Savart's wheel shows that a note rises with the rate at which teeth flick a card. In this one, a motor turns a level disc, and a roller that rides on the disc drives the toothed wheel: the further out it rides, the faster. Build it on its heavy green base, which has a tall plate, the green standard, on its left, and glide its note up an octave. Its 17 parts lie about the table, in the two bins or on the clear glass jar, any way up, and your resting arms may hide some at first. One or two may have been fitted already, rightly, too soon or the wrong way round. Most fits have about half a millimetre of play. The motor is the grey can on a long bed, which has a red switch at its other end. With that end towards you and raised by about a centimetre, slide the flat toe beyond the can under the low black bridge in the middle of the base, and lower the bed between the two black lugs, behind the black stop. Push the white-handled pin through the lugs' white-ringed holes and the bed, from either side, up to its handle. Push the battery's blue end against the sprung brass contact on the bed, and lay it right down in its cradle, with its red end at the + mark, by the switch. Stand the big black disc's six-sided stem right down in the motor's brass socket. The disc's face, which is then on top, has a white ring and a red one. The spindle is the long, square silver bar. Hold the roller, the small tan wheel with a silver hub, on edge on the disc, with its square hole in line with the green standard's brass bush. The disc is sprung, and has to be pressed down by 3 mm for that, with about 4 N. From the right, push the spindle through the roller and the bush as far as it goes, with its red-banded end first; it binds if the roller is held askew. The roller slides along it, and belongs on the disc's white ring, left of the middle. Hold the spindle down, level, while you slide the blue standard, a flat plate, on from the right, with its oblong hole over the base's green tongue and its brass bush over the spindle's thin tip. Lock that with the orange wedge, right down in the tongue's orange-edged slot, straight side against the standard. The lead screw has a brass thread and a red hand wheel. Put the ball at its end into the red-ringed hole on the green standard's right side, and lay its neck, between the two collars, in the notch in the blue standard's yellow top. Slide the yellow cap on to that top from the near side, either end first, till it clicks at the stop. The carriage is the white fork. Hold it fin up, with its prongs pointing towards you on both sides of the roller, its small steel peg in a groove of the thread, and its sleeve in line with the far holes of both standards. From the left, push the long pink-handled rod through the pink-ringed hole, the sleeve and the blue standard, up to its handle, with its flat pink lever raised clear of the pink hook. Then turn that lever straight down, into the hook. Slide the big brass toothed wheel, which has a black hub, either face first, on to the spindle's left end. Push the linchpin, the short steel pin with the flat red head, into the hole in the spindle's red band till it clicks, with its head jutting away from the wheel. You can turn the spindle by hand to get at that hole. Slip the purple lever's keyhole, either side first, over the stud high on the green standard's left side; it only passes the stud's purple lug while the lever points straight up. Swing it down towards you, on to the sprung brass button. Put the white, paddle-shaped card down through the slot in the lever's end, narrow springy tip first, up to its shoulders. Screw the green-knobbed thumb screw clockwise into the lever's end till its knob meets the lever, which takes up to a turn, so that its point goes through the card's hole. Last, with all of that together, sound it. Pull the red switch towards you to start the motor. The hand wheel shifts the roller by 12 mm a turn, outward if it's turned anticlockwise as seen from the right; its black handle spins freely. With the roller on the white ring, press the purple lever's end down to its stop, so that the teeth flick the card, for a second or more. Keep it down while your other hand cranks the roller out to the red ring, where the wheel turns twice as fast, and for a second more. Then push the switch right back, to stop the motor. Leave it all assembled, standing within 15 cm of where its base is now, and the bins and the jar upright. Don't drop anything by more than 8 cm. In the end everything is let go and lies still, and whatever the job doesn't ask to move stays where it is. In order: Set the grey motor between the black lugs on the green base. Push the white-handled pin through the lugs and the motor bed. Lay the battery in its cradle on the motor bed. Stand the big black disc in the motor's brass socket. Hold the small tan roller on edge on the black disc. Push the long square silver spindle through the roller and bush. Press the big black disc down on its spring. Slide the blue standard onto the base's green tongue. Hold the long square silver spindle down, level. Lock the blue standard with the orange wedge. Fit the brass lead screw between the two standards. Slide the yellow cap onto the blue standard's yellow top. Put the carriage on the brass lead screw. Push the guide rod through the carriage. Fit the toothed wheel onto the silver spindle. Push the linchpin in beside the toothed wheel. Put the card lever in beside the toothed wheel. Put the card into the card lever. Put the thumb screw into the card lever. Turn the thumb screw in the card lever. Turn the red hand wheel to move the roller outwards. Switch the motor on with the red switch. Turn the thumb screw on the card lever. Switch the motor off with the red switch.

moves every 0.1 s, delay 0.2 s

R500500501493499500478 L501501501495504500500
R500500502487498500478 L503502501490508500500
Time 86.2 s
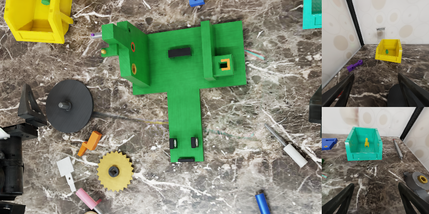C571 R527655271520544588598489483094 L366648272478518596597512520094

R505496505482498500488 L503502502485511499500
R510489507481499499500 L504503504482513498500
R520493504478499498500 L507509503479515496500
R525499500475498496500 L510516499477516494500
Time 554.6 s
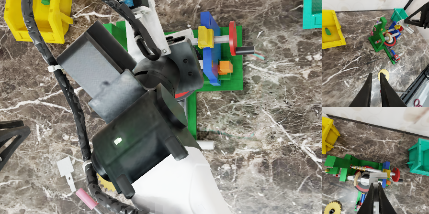C571 R457626283498580560599493514010 L398626254551572548583474451018

R474497523513513507491
R477495522512511506491
R479494519512510506491
R483490518511508506491
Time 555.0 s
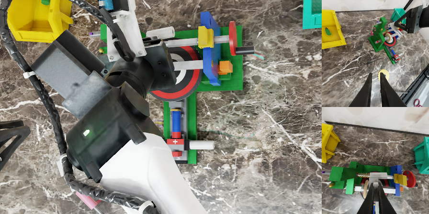C571 R449631286502577564600493505010 L398626254551572548583474451018

R487492515510506506491
R490493515509505505491
R491495514509504505491
R492499513508504504491
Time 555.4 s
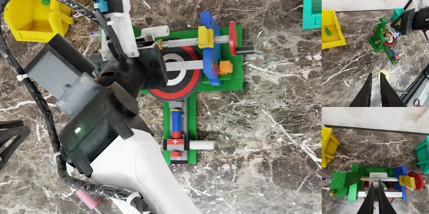C571 R446632287504575566600494500010 L398626254551572548583474451018

R493504511507504503491
R493503510506503503491
R493500510506503504491
R492498510506503504491
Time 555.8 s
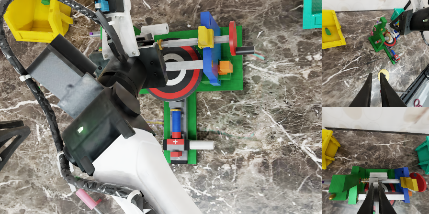C571 R446634288504574567600495499010 L398626254551572548583474451018

R492496510506503504491
R493495510506503504491
R493495510506503503491
R493496510506503503491
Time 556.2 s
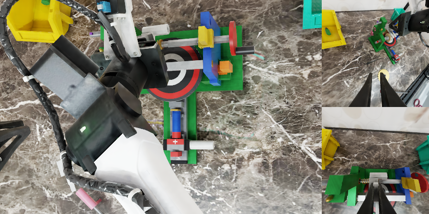C571 R446635288504574567600495499010 L398626254551572548583474451018

R494497509505502503491
R495497506504502502491
R496496504503501501491
R498496502
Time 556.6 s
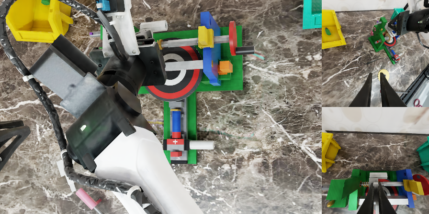C571 R445634290504572569600497497010 L398626254551572548583474451018

R499497501
R500497501
R500497501
R500497501
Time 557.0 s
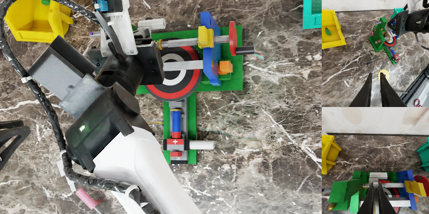C571 R444634290504570571600497496010 L398626254551572548583474451018

R500498500
hold
hold
hold
hold
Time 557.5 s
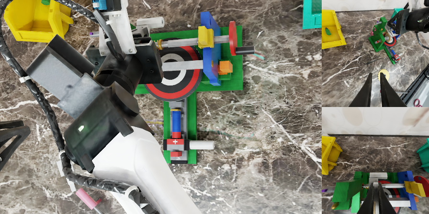C571 R444633291504570571600498496010 L398626254551572548583474451018

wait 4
R501503499498500500491
R501505499497500500491
R500507499496499500491
R500508500495499501491
R499510500495499501491
R498511500496499501491
R499510500497499501491
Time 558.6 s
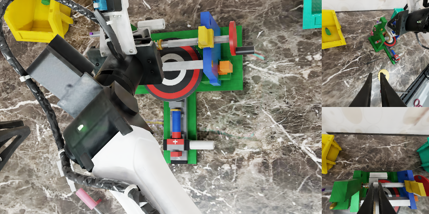C571 R444634290504571570600497497010 L398626254551572548583474451018

R499510500497500502491
R501510500498500502491
R503511500
R503511500
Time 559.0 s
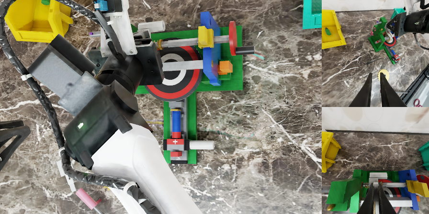C571 R444636290504572569600497498010 L398626254551572548583474451018

R502509500
R501504500
R501504500
R501504500
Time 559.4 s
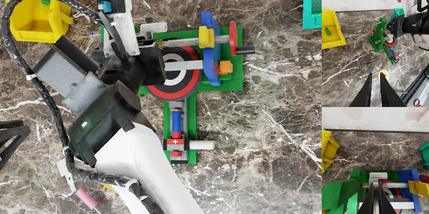C571 R444638290504573569600497497010 L398626254551572548583474451018

R501504500
R501504500
R501504499
R501504498
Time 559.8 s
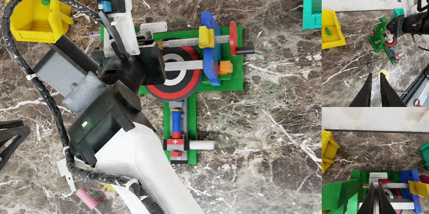C571 R444638290504572569600497497010 L398626254551572548583474451018

R501504496497499500491
R501503494497499499491
R502503494497499498491
R502503494497499498491
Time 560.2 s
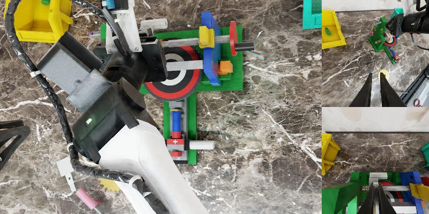C571 R444638292503572569600499497010 L398626254551572548583474451018

R502503495498499498491
R502502495
R502502496
R502502497
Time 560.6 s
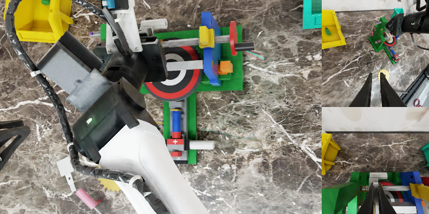C571 R444638291502572569600500497010 L398626254551572548583474451018

R503502498
R502502498
R502502499
R502503499
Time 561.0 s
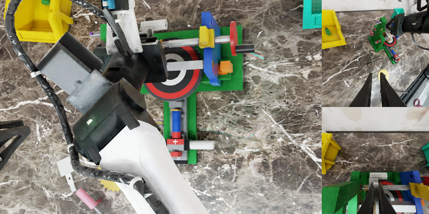C571 R444638291502572569600500497010 L398626254551572548583474451018

R502503500
R502503499
R503503499
R505503498
